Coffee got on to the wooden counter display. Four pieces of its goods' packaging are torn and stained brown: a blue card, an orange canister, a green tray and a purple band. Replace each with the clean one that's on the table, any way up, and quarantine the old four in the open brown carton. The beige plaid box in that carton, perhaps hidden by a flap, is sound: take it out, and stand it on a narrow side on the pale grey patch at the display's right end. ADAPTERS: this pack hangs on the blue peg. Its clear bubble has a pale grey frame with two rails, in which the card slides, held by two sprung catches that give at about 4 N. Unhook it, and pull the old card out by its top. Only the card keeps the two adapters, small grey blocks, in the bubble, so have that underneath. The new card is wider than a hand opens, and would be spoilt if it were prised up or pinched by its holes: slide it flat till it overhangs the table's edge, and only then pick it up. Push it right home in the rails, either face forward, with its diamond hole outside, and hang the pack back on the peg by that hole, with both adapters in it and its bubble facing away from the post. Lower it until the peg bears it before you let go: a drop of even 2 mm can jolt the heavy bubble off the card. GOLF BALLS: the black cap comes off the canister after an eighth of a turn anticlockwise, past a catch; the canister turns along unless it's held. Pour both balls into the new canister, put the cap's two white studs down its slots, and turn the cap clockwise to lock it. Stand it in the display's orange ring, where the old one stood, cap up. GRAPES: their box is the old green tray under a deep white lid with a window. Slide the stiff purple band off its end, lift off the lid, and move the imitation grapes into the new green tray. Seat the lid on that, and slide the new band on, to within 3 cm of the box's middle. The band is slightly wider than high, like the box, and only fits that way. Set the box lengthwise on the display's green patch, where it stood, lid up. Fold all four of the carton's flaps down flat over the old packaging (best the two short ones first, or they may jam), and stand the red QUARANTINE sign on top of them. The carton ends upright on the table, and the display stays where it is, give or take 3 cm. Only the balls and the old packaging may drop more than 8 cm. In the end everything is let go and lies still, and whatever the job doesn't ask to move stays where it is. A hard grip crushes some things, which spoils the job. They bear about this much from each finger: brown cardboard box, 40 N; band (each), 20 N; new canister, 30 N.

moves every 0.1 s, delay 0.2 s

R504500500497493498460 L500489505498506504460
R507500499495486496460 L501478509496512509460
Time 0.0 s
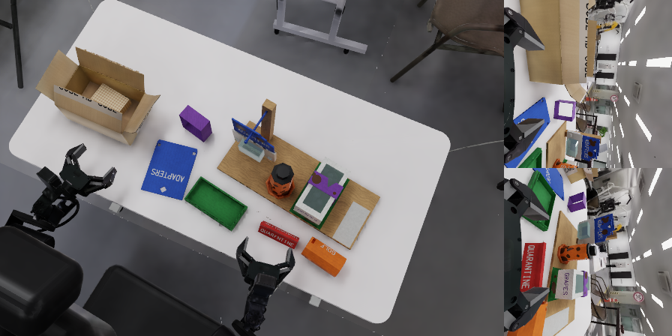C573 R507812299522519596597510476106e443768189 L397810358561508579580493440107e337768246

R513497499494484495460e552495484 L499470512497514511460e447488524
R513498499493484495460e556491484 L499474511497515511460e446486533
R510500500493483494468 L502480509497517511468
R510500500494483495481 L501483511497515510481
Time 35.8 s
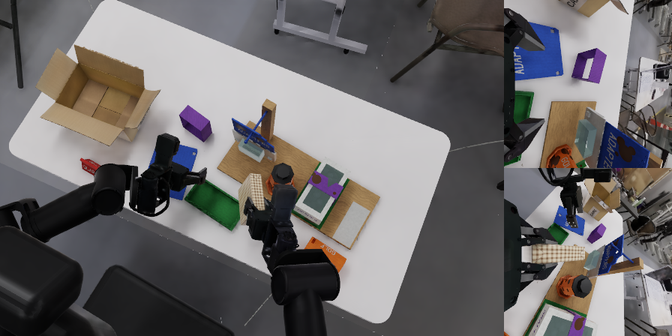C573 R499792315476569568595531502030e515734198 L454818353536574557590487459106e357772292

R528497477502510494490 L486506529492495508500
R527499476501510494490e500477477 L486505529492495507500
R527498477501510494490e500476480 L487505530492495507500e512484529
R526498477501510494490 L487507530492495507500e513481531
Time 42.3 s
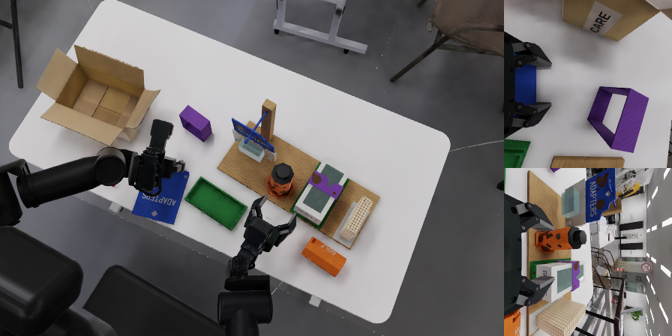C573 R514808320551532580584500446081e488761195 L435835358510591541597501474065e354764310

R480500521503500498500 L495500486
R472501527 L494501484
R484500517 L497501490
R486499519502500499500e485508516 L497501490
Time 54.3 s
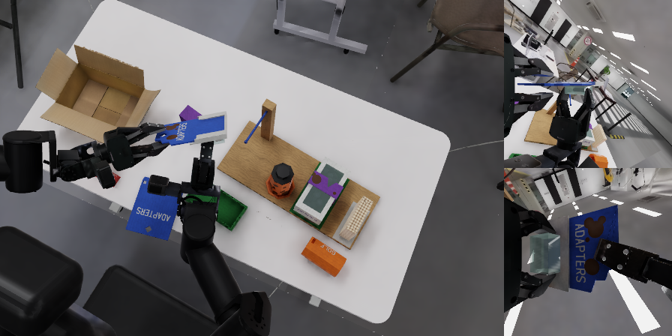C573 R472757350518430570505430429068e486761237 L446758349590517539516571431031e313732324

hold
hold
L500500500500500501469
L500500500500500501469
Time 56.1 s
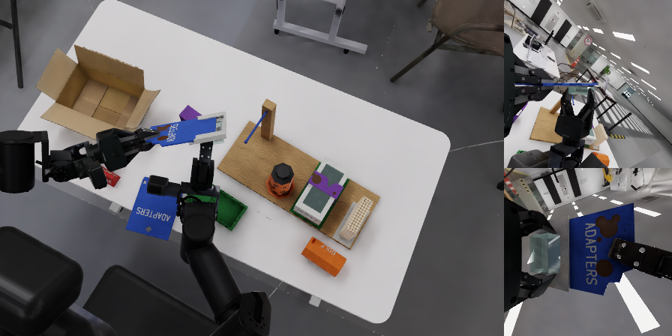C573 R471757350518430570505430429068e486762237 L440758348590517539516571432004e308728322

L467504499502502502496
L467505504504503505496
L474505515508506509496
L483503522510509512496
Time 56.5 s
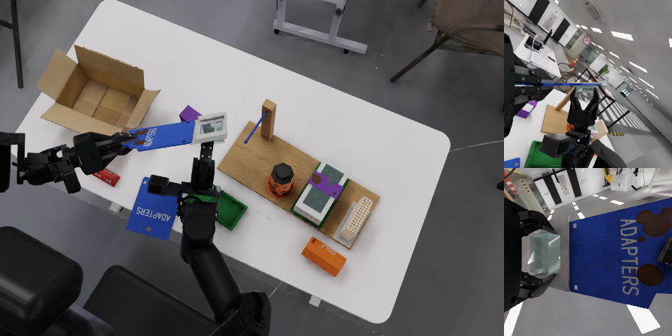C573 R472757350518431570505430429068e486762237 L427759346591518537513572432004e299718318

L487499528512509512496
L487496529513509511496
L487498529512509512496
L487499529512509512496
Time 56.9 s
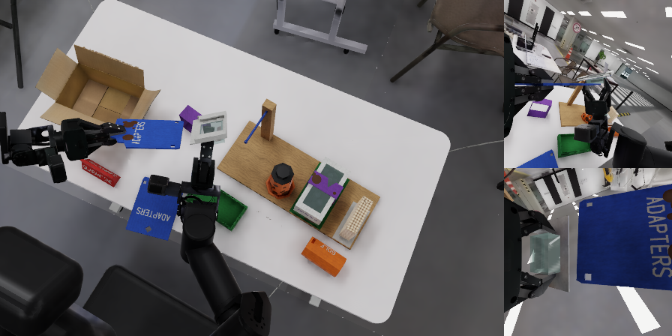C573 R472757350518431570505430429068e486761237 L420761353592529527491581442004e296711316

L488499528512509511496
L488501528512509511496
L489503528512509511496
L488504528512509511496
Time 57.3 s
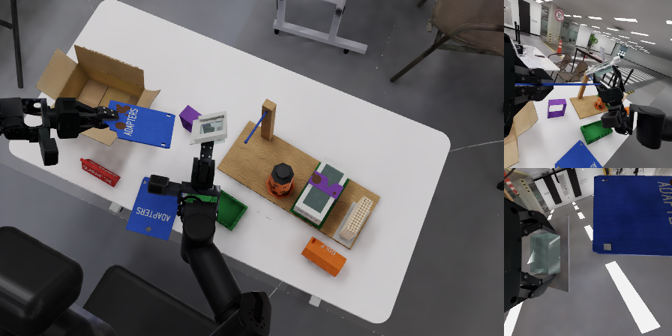C573 R472757350518431570505430429068e486761237 L415763362589542519468585459004e297710317

L489504528512510511496
L489505528512510511496
L489505529511509511496
L489505528511509511496
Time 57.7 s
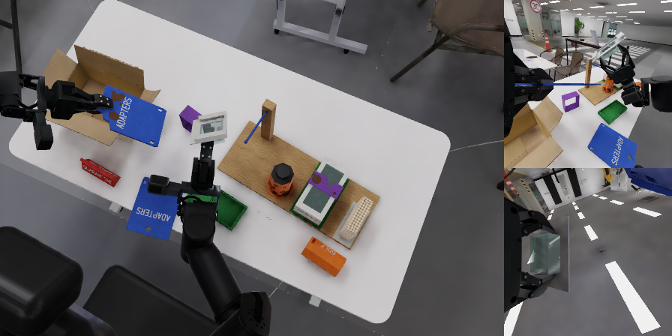C573 R472757350518431570505430429068e486761237 L410766372583555513448583480004e300712320

L490505528512509511496
L490505528512509511496
L490505528511509511496
L490505528511510511496e523509515
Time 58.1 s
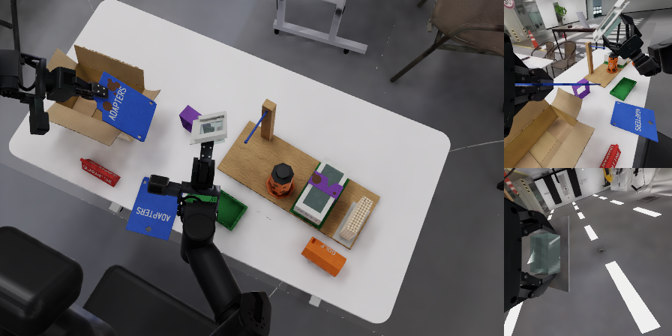C573 R472757350518431570505430429068e486761237 L405770382573567511432574502004e307716326

L490507527511510511496e524508515
L491509527511509510496
L493517523509508509496
L495524519507506507496
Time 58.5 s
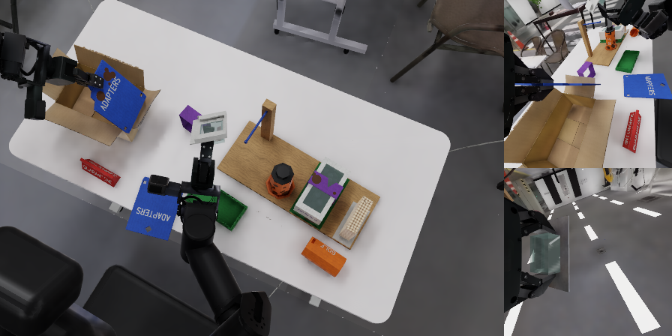C573 R472757350518431570505430429068e486761237 L399775392562578512422558524004e315719331

L498517510504503504496
L499520503
L499527502501501500496
L499522500
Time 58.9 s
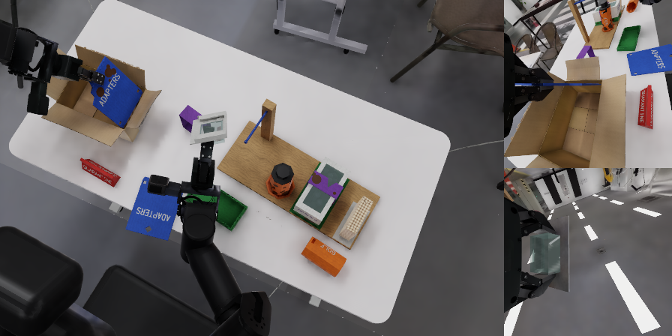C573 R472757350518431570505430429068e486761237 L398783398556582515420549535004e321720335

L499518500
L500519502
L499522500
L500513500
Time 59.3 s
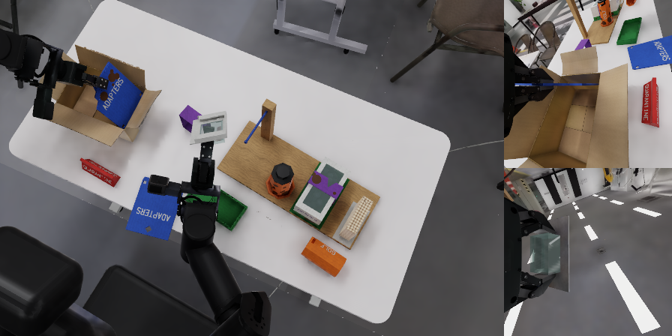C573 R472757350518431570505430429068e486761237 L397792398556581515420548536004e323723334

L499510500
L500510501
L499511500
L500509501
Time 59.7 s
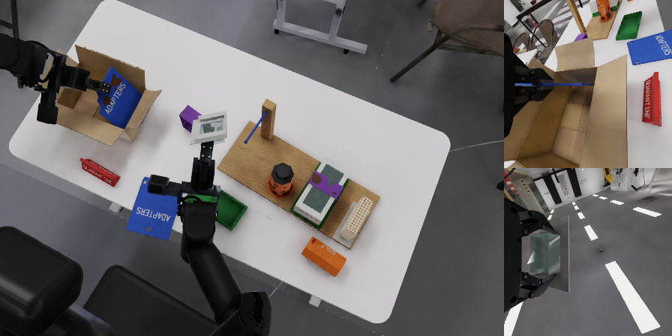C573 R472757350518431570505430429068e486761237 L397797398556582514420548536004e324725334

L499508501
L500508501
L499508501
L500507501
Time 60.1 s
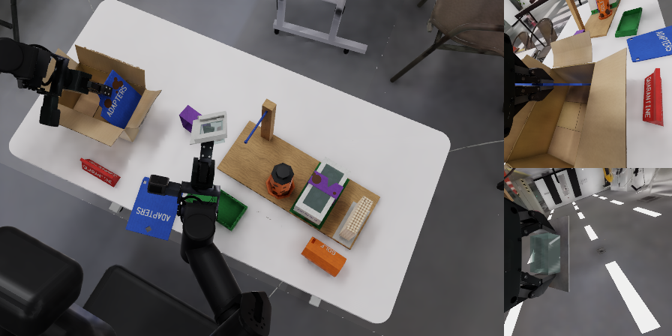C573 R472757350518431570505430429068e486761237 L397801398556582514420548536004e325726334

L499504501
hold
hold
hold
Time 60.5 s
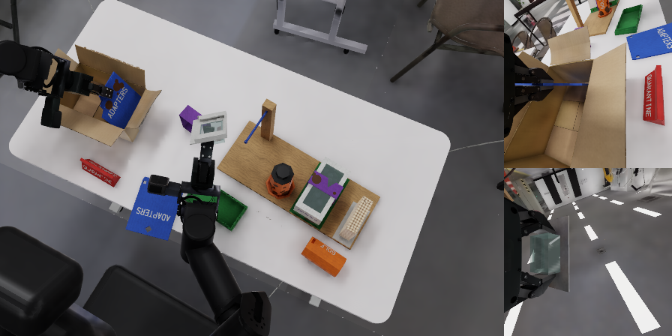C573 R472757350518431570505430429068e486761237 L397803398556582514420548536004e325727334

L500500501500500500522
L500500501500500500522
L500500501500500500517
L500500500500500500505
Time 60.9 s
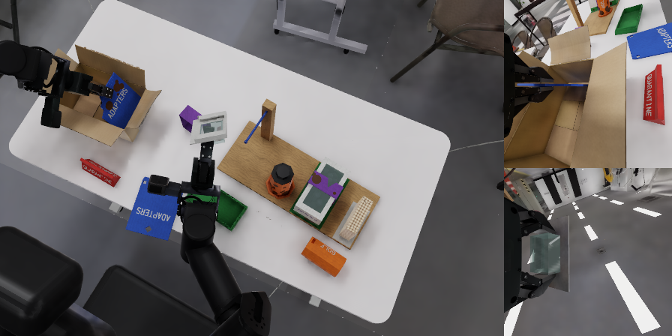C573 R472757350518431570505430429068e486761237 L397803398556582514420548536014e325727334

hold
hold
hold
L489508505
L477516510
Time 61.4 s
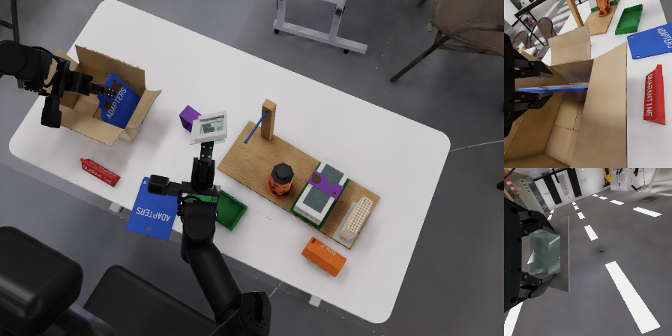C573 R472757350518431570505430429068e486761237 L397803398556582514420548536025e326727334

L471520512
L472520512
L473520513
L472520513
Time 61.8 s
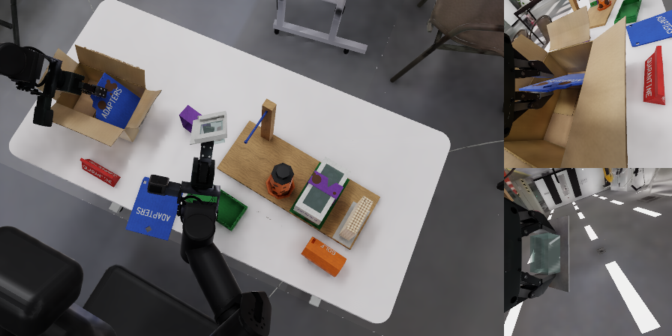C573 R472757350518431570505430429068e486761237 L389809401556581514421549536025e327727335

L480507508
L487495503
L492471501
L494454500
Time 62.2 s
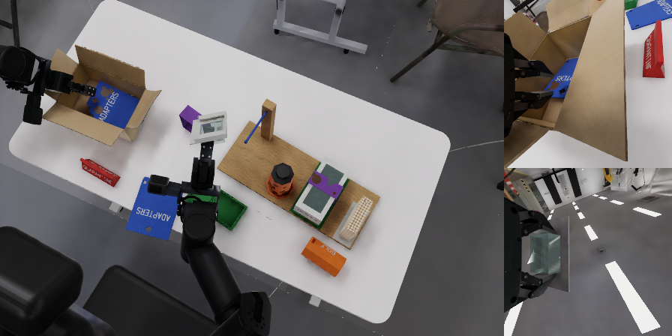C573 R472757350518431570505430429068e486761237 L379815405556582514420548536025e329727336

L496442500501499499500
L498441497501498498500
L500461485500494494500
L501481472499490492500
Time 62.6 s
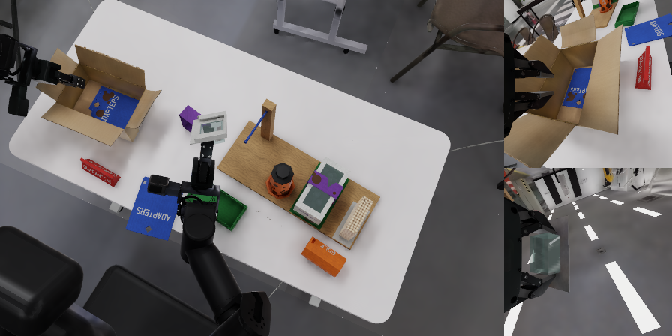C573 R472757350518431570505430429068e486761237 L377797404556582514420549534025e320721333

L496498467498491494500
L497504466498492494500
L499507463497490493500
L498509465497491494500
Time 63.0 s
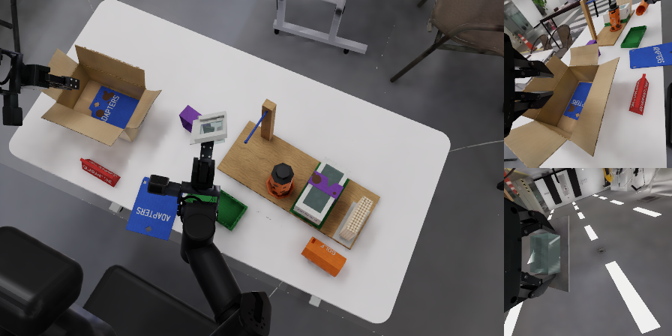C573 R472757350518431570505430429068e486761237 L379787393564573523423560522025e304714323

L498511463497492494500
L501509462497491492500
L500509464496492494500
L500508464496491494500
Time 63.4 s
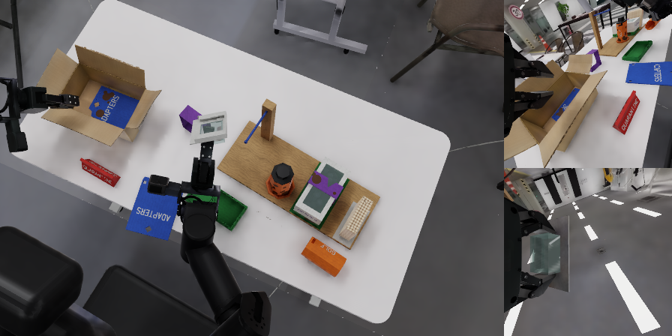C573 R472757350518431570505430429068e486761237 L380789382568567530428568511025e295708316

L501507463497490492500
L501508464497491493500
L501508465497491493500
L502507463497490491500
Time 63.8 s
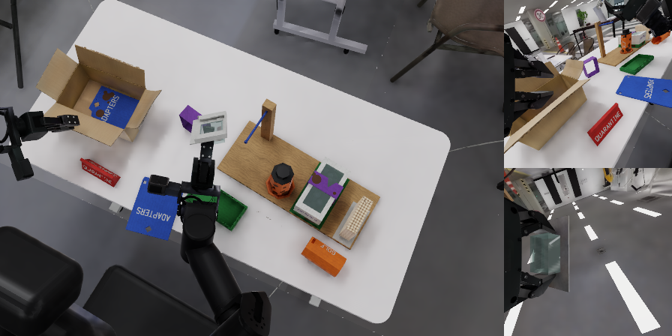C573 R472757350518431570505430429068e486761237 L380791369571560537435576499025e291701311

L501507465496491493500
L502508465496491493500
L504507464497490491500
L504509463497491492500
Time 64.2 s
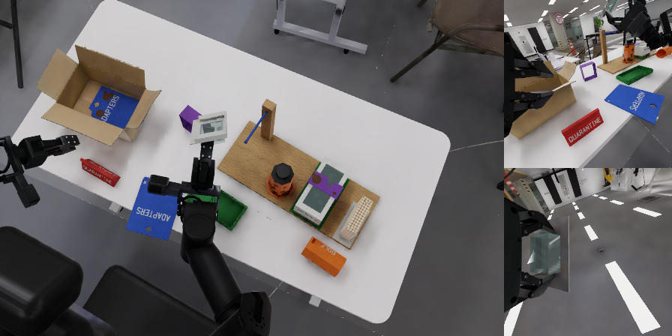C573 R472757350518431570505430429068e486761237 L381792356571553546446583488025e290700309

L505511465498491493500
L507514465499491492500
L509515462498491492500
L511517464499491493500
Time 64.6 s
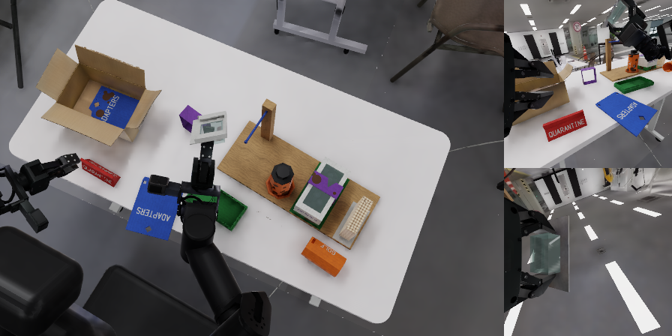C573 R472757350518431570505430429068e486761237 L383795344570544556459589481025e291708309

L513519466501491493500
L513521467502492493500
L508516477500495496500e506535482
L509518479501495497500e508535477
